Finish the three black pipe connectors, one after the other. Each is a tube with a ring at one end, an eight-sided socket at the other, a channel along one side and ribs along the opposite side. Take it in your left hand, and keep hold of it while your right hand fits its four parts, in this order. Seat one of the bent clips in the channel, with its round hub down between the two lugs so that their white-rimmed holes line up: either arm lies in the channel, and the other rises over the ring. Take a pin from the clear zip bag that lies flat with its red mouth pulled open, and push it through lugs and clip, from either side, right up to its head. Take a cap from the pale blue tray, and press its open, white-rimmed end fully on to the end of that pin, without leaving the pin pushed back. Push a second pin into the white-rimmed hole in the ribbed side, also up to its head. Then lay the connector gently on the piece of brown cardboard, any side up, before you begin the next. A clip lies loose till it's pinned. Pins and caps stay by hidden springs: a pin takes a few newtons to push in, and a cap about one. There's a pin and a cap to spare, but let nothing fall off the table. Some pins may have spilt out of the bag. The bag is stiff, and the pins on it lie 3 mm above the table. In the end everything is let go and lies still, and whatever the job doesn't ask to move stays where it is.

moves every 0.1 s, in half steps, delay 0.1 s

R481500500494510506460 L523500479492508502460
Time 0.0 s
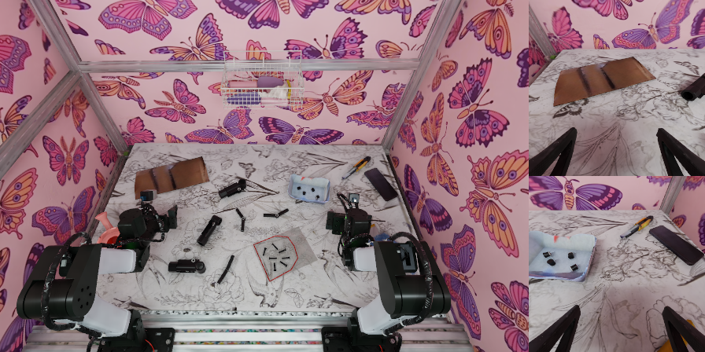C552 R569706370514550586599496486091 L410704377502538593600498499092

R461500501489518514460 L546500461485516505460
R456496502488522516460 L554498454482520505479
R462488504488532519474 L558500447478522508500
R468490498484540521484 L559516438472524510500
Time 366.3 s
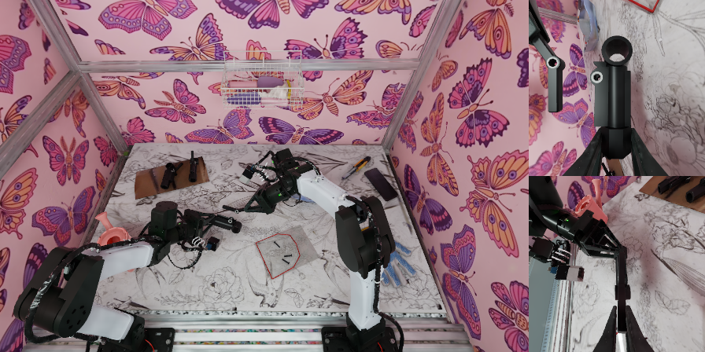C552 R485685363420559487520547586008 L453701367562548562479586454030

R497484508506498509493 L508460517517500492490
R500486504503498507493 L509462515515500491490
R500486504503498507493 L507464514514500493490
R500486504503500507493 L507464514514500493490
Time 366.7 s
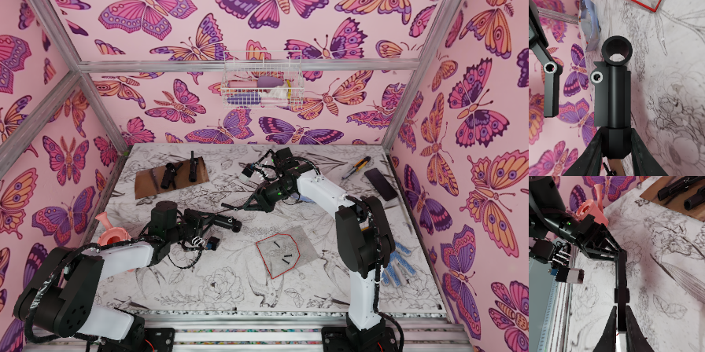C552 R484684364419557488519545587008 L454701368562547562479587455030

R500488504503500507493 L507464514514500493490
R500488504504500505493 L507464514514500493490
R501488503 L507464514514500493490
R501488503 L507464514514500493490
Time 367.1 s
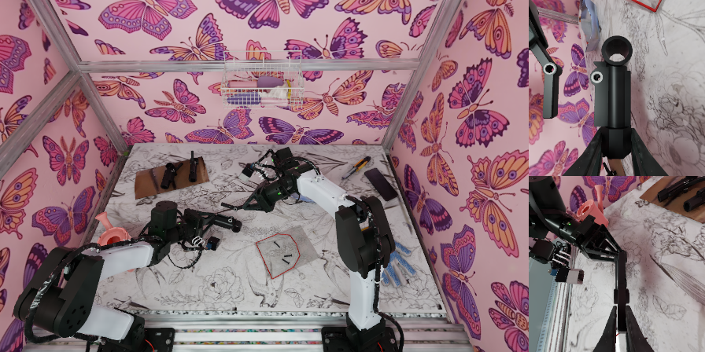C552 R484684364419557488519545587008 L454701368562547562479587455030

R501488503 L507464514514500493490
R501488503 L507468512512500493490
R501488503 L506472509509500494490
R501488503 L506478506508500495490
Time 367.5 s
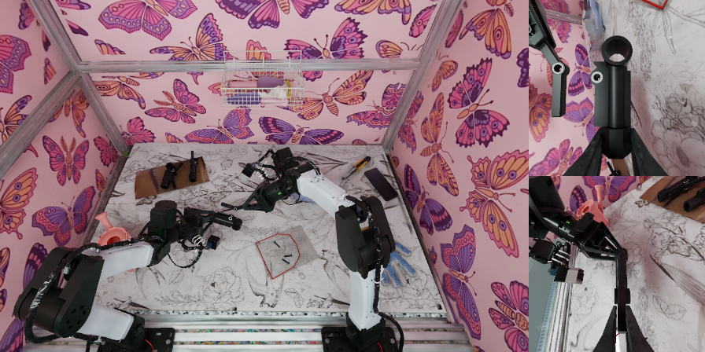C552 R484684364419557488519545587008 L454699369563545564480588458030

R501488503 L504480505506500494490
R501490503 L504482505505500496490
R500490500 L503486502
R500492500 L503486502
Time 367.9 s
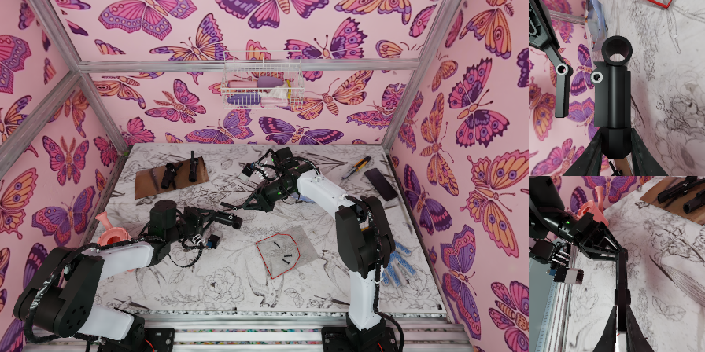C552 R484684364418557488518544588008 L454698369563543564481589459030

R501492498 L503486502
R501494498 L503486502
R501492498 L503486502
R501494498 L503486502
R501494498 L503488502
R501494498 L503490502
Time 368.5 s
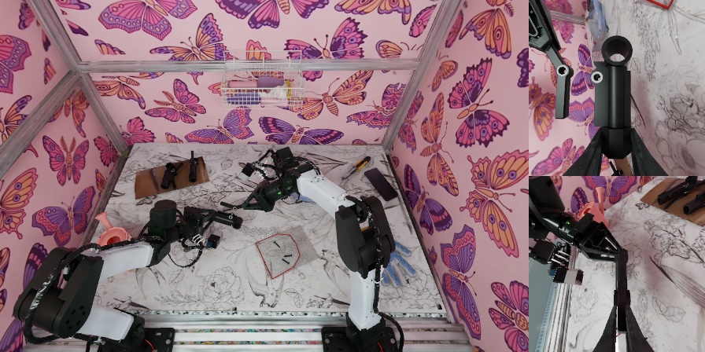C552 R483684364418556488518544588008 L454698369563543565481589459030

R501494498 L501492503
R501494498 L501494503
R501494498 L501494503
R501494498 L501494503
R497502498499498502493 L501494503
R494506498 L501494503
R492510497 L501494503
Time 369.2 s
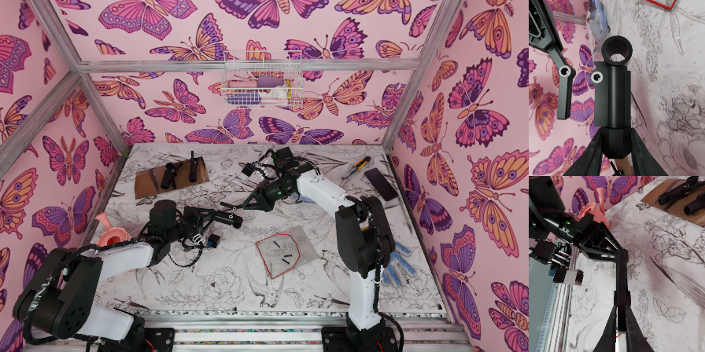C552 R483683364418556488517544588008 L455697369563542565482590460030

R493516500498498499493 L501496503
R493522500 L501496503
R491528499495498497493 L501496503
R491528499495498497493 L501496503
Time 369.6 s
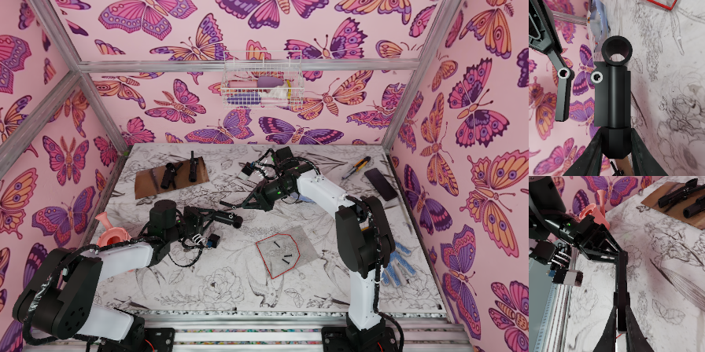C552 R483683365417555488517544588008 L455697370563542565482590460030

R491526499495498497493 L501496503
R492520497 L501496503
R492516497 L501496503
R492516497
